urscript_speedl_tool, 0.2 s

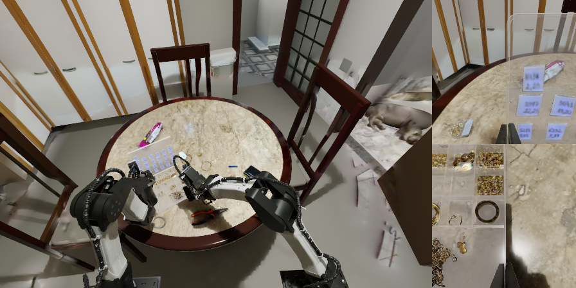R -121 781 465, -32 79 52, 85 0 53, 2. L -363 686 504, -53 4 84, 84 0 53, 2. Camera 799, -1 72 69, 100 2 0

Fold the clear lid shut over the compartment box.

speedl(in_tool([0.001, 0.002, 0.000, -0.01, 0.00, 0.01]), a=5) # right
rq_move(255) # right
speedl(in_tool([-0.018, 0.004, -0.054, 0.00, 0.00, 0.00]), a=5) # left
rq_move(255) # left
